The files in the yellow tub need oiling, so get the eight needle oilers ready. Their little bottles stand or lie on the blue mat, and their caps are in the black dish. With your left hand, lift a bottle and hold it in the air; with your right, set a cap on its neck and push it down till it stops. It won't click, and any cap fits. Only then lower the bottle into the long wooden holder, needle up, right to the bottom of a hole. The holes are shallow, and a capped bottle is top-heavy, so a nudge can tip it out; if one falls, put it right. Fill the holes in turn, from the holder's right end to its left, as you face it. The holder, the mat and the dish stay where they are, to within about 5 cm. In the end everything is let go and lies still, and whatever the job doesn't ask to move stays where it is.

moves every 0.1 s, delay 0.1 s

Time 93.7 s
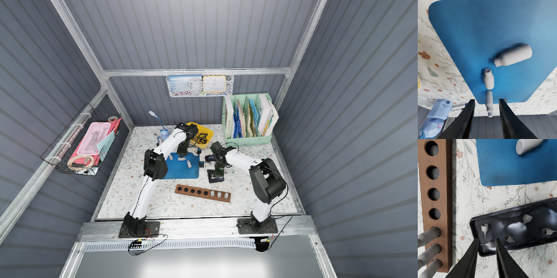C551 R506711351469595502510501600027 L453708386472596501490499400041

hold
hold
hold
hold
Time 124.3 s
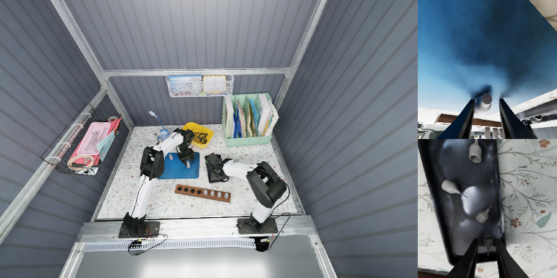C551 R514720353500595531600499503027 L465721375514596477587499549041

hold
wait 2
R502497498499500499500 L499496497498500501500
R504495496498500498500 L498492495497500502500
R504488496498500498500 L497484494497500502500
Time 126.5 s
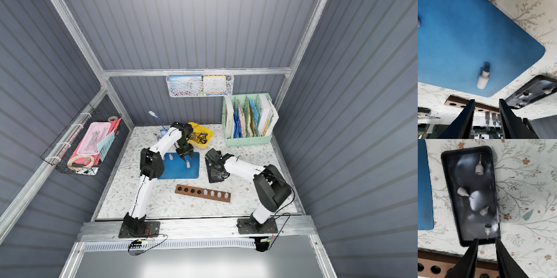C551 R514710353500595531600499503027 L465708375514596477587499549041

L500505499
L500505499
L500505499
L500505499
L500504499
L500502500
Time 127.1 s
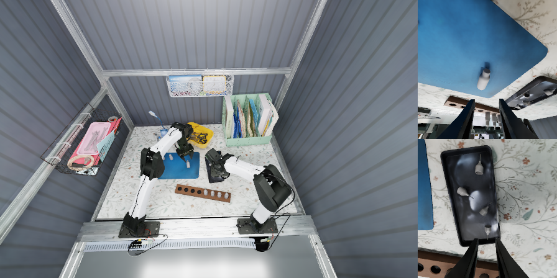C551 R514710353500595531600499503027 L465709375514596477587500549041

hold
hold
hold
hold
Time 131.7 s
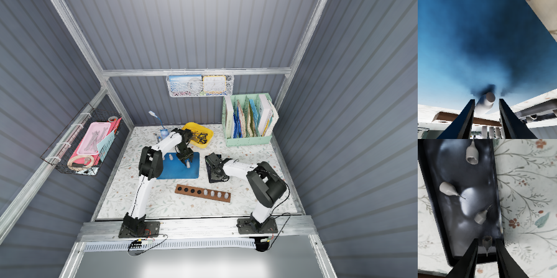C551 R515720354501595531600499501027 L464720376515596478584500555041

R500500499499500500482 L500500500500500500474
R500500499499500500482 L500501499500500500474
R500500499499500500490 L500501500500500500486
R500500500500500500495 L500501500500500500495
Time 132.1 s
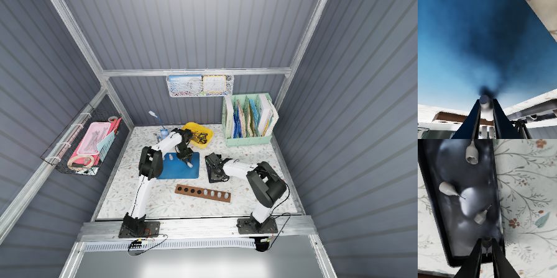C551 R515720354501595531600499501014 L464720376515596478584500555021

R500500500500500500495 L500500500500500500495
R500500500500500500495 L500500499500500500495
R500500500500500500505 L504496506505503498505
L508492512509506496500
R502499497498500499500 L519488518521514492500
R504498493497500498500 L529483521531522489500
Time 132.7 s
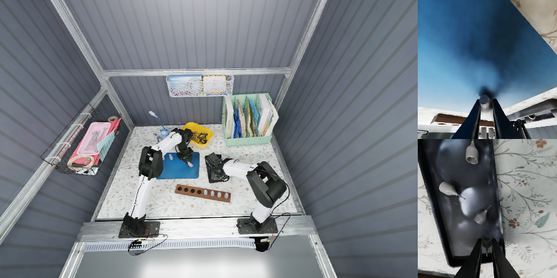C551 R515720354501595531600499501014 L465721377516597480584497554021

R504487489493502499500 L535476517540528487500
R503476485490503500500 L544471515546532485500
R498463484485510506500 L544465508548533484500
R492452487483517513500 L541459506550533484500
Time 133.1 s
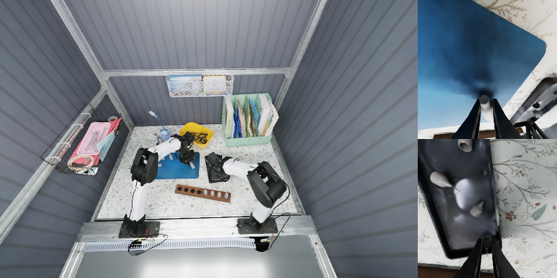C551 R516719350503597523600497499014 L471720374523597500593478529021

R489445490481523516500 L534455502551531484500
R489444489480525516500 L531452499551530484500
R487443486479525515500 L528449494552529484500
R486445483478524513500 L526446490553528484500
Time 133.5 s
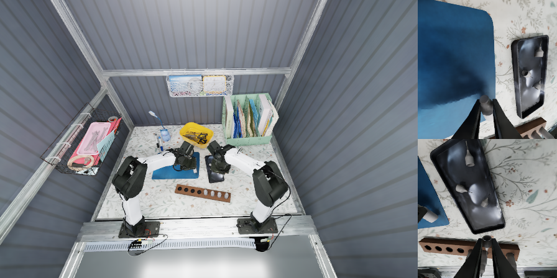C551 R512703351491599509597511478014 L476716365537590525593464490021

R483447481476524511500 L521442486555527484500
R481448480476523509500 L519438484556525483500
R478451478475524509500 L517433484557522483500
R475454477475525510500 L516430484557520482500
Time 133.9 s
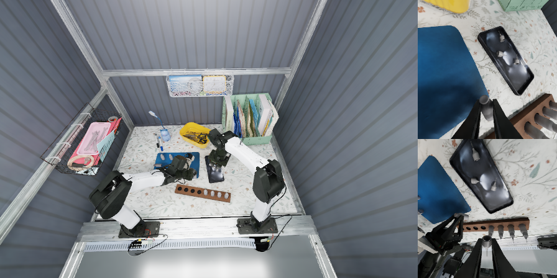C551 R506686351478598495587517454014 L477711354555571544581466453021

R471466476475525510500 L518428486555517482500
R466477477475525511500 L520428488553514482500
R464493477475523510500 L527433491548511482500
R462504477476521509500 L532439492543509482500
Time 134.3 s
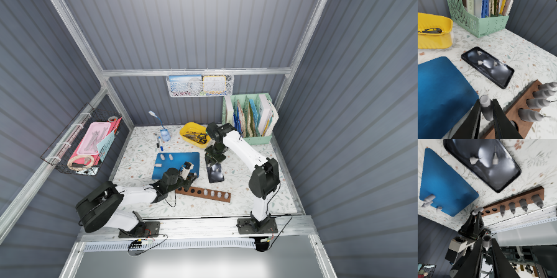C551 R498677347465592482571513430014 L480703345570545555568483428021

R469514479480516506500 L534455494534507485500
R477522481484512504500 L533469494526505488500
R488520487490506501500 L525475496518504491500
R495514491495502500500 L519475498513503492500
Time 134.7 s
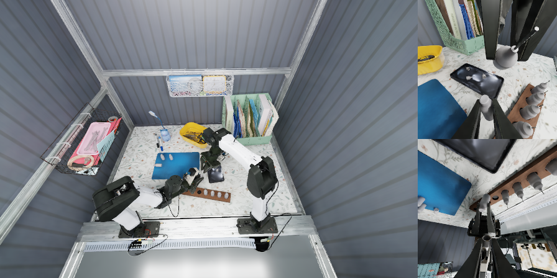C551 R491682341459586471558500419014 L490701342578529556559496420021

R496505496 L512469502511502491500
R497502496 L510468503510501491500
R497500496 L507471502509501492500
R497499496 L506473502509501493500
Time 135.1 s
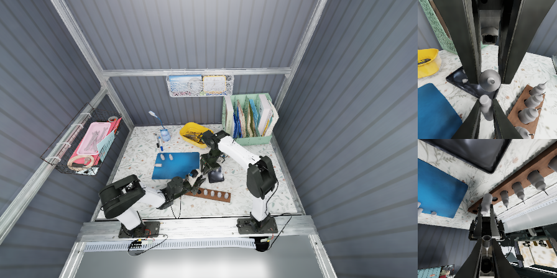C551 R490685340458586470557499418014 L492701341579526556558498419021

R497499495 L506473502509501493500
R497499495 L506473502509501493500
R497499496 L506475501508501493500
R498499497 L504480501506500494500
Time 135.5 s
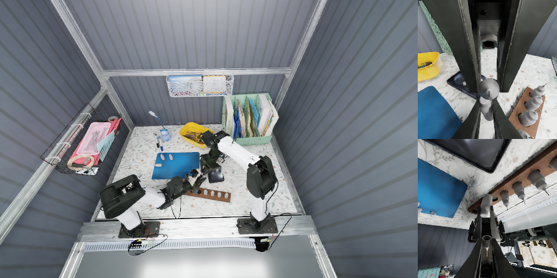C551 R490685340458586469557498418014 L493699342579523556558499418021

R499498498 L502486500504500496500
L501491501502500498500
L500495500
L500497500
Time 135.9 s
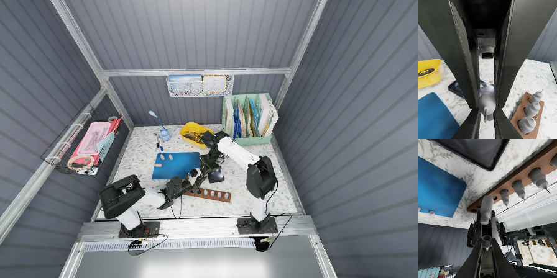C551 R490685339458585468558498418014 L494695342580518557558501418021

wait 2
L500502500
hold
L500502500
L499502500
L499503500
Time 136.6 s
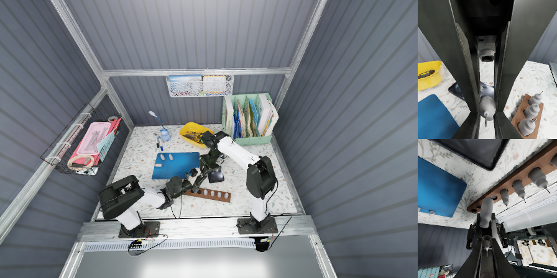C551 R489685339458585468558498418015 L494694342580517557558501418020

L499502500
L500502499
hold
hold
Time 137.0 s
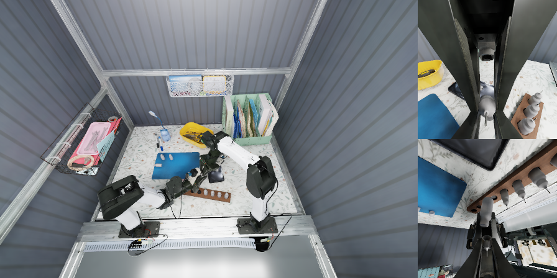C551 R489685339458585468558498418015 L494694342580517557558501418020

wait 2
R503501502501500498500
R506503504503500496500
R509505506504500494500
R511507508506500492500
R512507509506500492500
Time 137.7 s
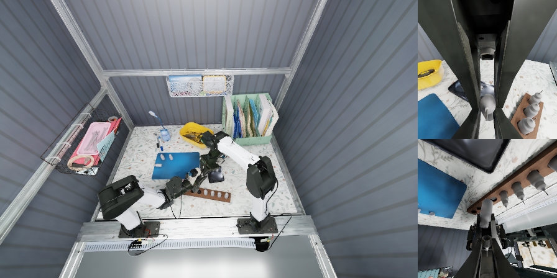C551 R490686340460586470558498418015 L494694342580518557558501418020

R512507509506500492500
R510506508505500493500
R509505507505500494500
R507504505501500500500
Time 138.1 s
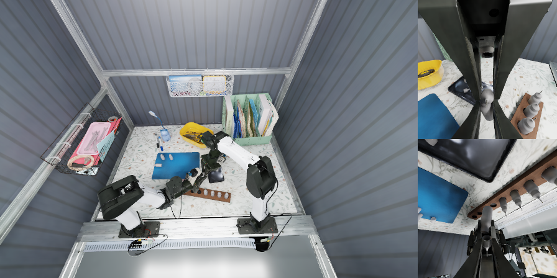C551 R493687341465590473558498418015 L494694342580518557558501418020

R506503504497500505500
R504503503491500513500
R502501504487499519500
R499502502484499524500
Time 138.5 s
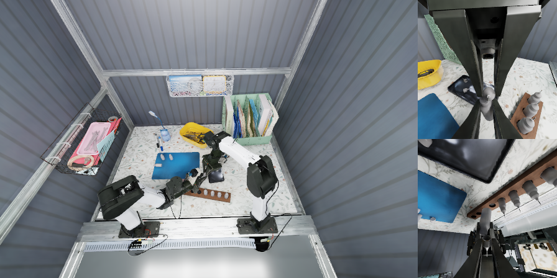C551 R494688341460586469557497418015 L494694342581518557557501418020

R495503500482498528500
R492507496480497528500
R491506495480497528500
R491503495483497524500
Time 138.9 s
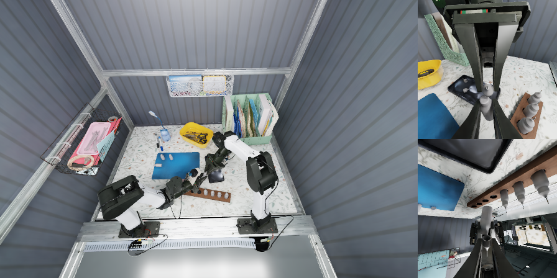C551 R494688342441569457557497418015 L494695342580518557557501418020

R492502495486498521500
R494503495489498516500
R496503496491499512500
R497503498493500508500
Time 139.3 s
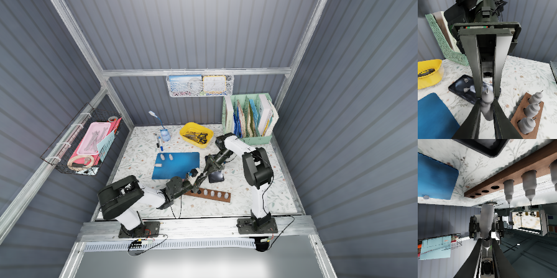C551 R492689341431552449559499419015 L494695342580518557558501418020

R499503499495500505500
R501504500495501503500
R501505500495501501500
R502506501495501501500
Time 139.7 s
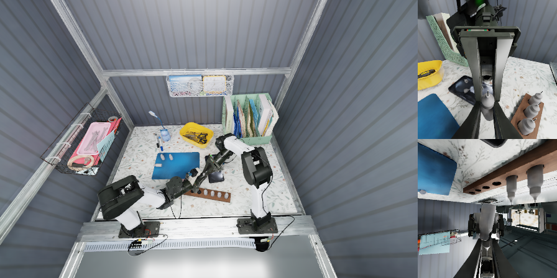C551 R492688340429548448560501420015 L494694342580517557558501418020

R502506501496501500500
R501505500
R501504500
R501504500
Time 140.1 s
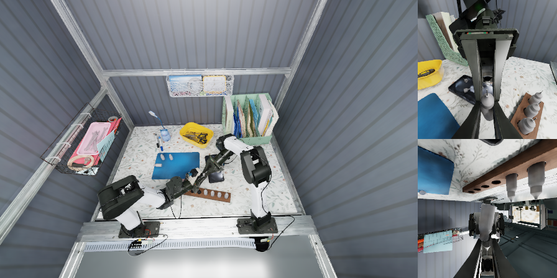C551 R492688340428544447559499419015 L494694342580518557558501418020

R501503500
R501503500
R501503500
R501503500
R501503500
R501503501
R501502501
R501502501
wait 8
R500500501500500500514
R500500501500500500513
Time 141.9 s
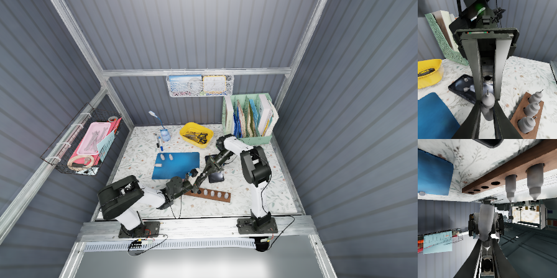C551 R492689340428544446559498419016 L494695342580519557558501418020

R500500501500500500509 L500498501
R498497501
R497496500
R497496499 L502498499
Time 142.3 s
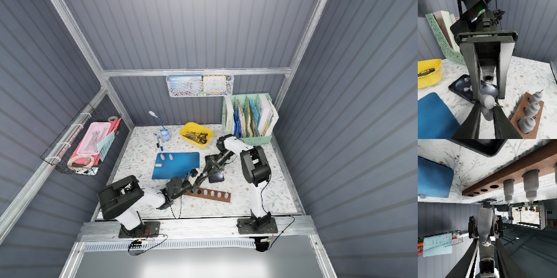C551 R493690341429546446559497419027 L494695342580518557558501419020

R503494500502498502500 L501499500
R510492501503496501500 L501499500
R515494508514488503500 L499500502499498500500
R519498513524482504500 L497505503497496501500
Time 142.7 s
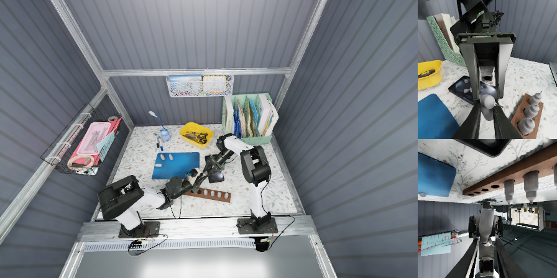C551 R494690342430548446561501421027 L494693342580516557558501418020

R517503517532477506500 L487513504493490503500
R515506517537473507500 L478519506490483504500
R512508518538471507500 L471525501487477506500
R510510520539470506500 L466534496485473508500
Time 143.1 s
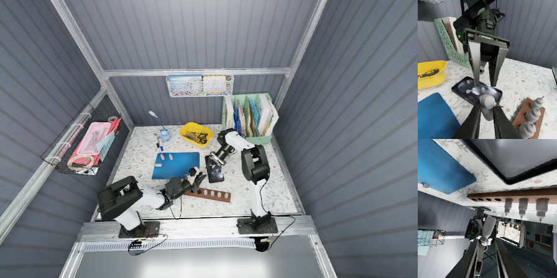C551 R498691348439561450575526439027 L492692343577515562563498422020

R508512523539468506500 L466535492485472509500
R506512525540468505500 L465534491487472510500
R503513527540467504500 L466529491490472509500
R501514526541466504500 L467525490493473508500
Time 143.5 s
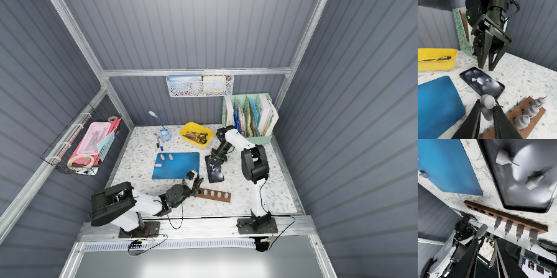C551 R501695355449576460586545475027 L488695338564522574577491436020

R498513527541465503500 L469523490495473507500
R498512528542464502500 L470520490498473506500
R498511526541464500500 L476520490501475504500
R499509526542464499500 L483522490503476503500
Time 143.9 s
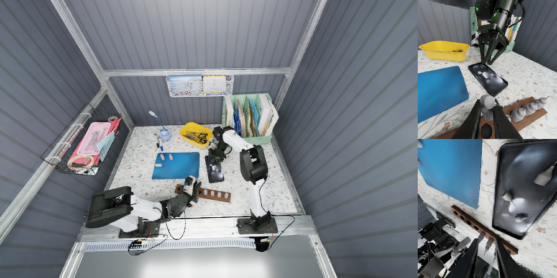C551 R501702362460588474587546520027 L485697332550523584587488452020

R498503528542464499500 L490529490503481505500
R498499532543464498500 L496529491503485504500
R497497533542465497500 L495526495502490505500
R497497531540466495500 L494525498501494506500
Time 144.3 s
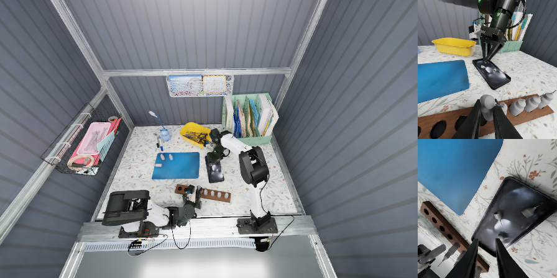C551 R502708368470595493574528561027 L486704327540522589592490462020

R496496525534471496500 L490518501500495507500
R495494522528476497500 L490515501500496508500
R495494513519484500500 L489513502501496508500
R495494505511491502500 L489512502501496508500
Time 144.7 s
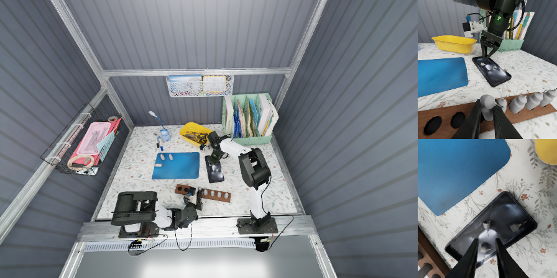C551 R504713372477597509556506582027 L487706327539522590592489463020

R494491501507495503500 L489513502501496509500
R493487501506496503500 L489513501501496509500
R493485502506497504500 L489514501500496509500
R493485502506497504500 L490513501500497509500
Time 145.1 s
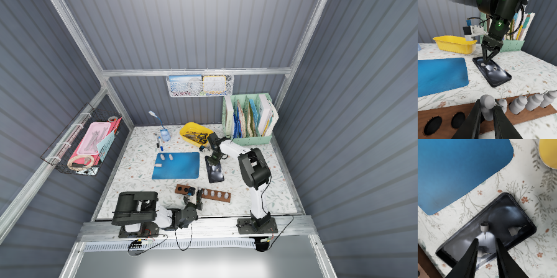C551 R504715373477597511553503585027 L486707327538522590593490464020

R494485502505497504500 L492510501500498507500
R494485501505497504500 L495507500500499505500
R495486501504498503500 L497504500500499503500
R495491500503499503500 L499502500
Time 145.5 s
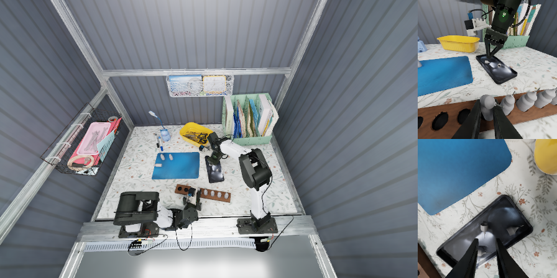C551 R503713373476596514552501586027 L484709327534524591594496466020

R497497500
R498501499
R499502499
hold
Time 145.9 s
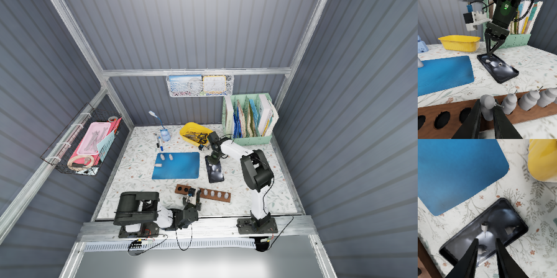C551 R502711373474595516551499586027 L484709327533524591594497466020

hold
hold
hold
hold
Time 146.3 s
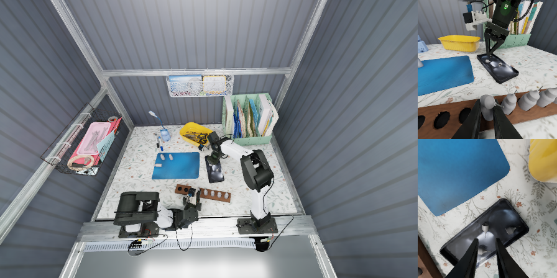C551 R502711373474595516551500586027 L484709327533524591594497466020

R502499496497501499500 L501497498500502501500
R503497493495502499500 L502495497499502502500
R500489490490509501500 L506489503499505501500
R497481491486516503500 L510482510499508500500
R491475494483524506500 L512479519500511498500
R489478495479528507500 L512479526501514497500
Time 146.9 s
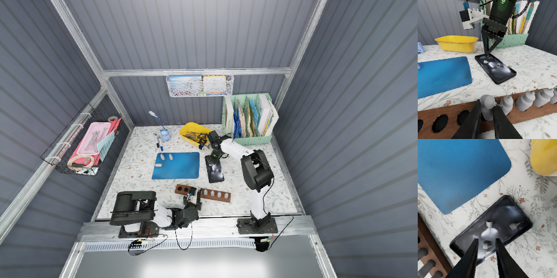C551 R501707372473596511557507582027 L485708328536525590593497463020

R489487492474532506500 L510482526502518496500
R489495491471534505500 L508484524502522496500
R489497488469535504500 L504486520503525496500
R489494488469535503500 L504485517504527495500
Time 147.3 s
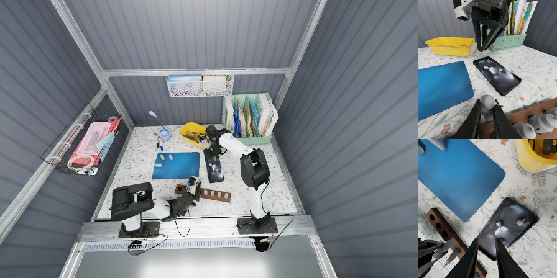C551 R496700372466594502575526560027 L484706339544527585589496455020

R487491488469535502500 L502487513505530495500
R486489489469536501500 L501489511505531495500
R482491487468535500500 L497495508505532496500
R479494487467535499500 L495501506504532498500
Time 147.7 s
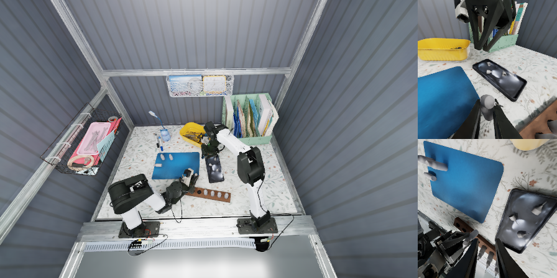C551 R491695371460591491588541525027 L480706349559526576580493440020

R475499486467533497500 L492506503503531499500
R471503486467532496500 L490506502502530499500
R472508488467531495500 L493503504502528499500
R473512490467531494500 L495500507502526498500
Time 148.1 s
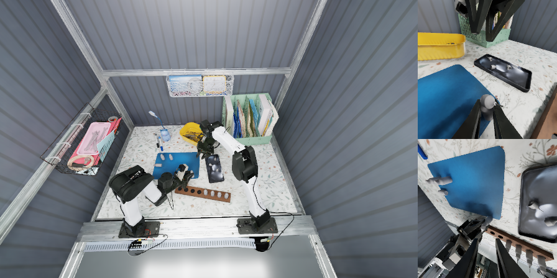C551 R482693370455587481589543486027 L472712355572529563568491427020

R477514491469528494500 L500497510503524498500
R479515492471526493500 L501499510502521499500
R483514492476521494500 L504498508502518499500
R486513494479517494500 L505497507503515499500
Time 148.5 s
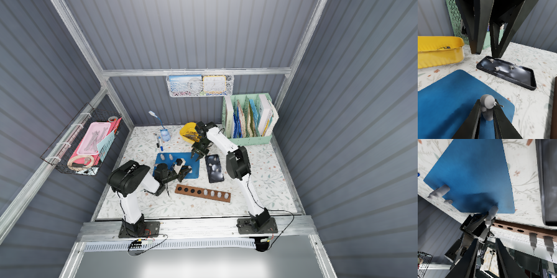C551 R474696369451582471582533454027 L469711364581527552556491418020

R492512495485511495500 L503500503502511499500
R495511498490506496500 L501502502502507499500
R499510497493503496500 L500502498502506500500
R501508497495502497500 L501499497502505499500
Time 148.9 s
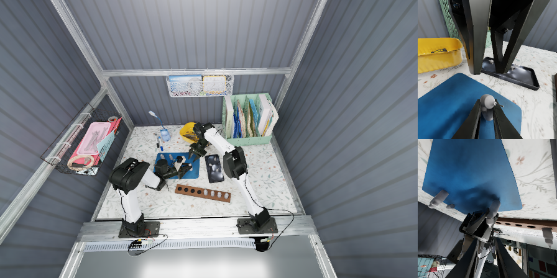C551 R471698369449580468578526443027 L470712367584527547551491414020

R501508496496501497500 L501495497503505499500
R502508496496501497500 L501495497503504499500
R502508496496501497500 L501495497503504499500
R502508496496501497500 L500495497503504499500
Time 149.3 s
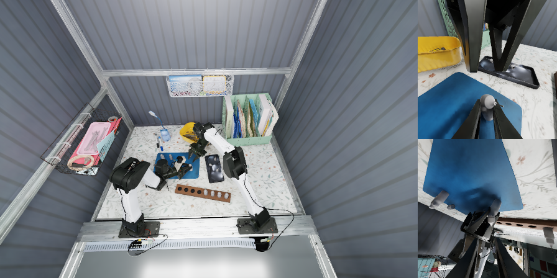C551 R471698369449580467577526442027 L470713367585527546550492414020

R502508496496501497500 L500495498502503499500
R502507496497500497500 L500496499502502499500
R501506497497500498500 L501496499
R501503499 L501497500
